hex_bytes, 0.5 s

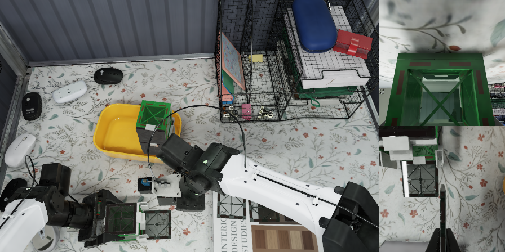R -34 766 229, -32 95 1, -3 -2 100, 6. L -184 802 179, 71 70 4, -5 0 100, 77. Camera 864, -1 87 49, 100 1 0

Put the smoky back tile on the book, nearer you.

5CC8205A25D56C0B0EFFF8017FB8007F3801804996
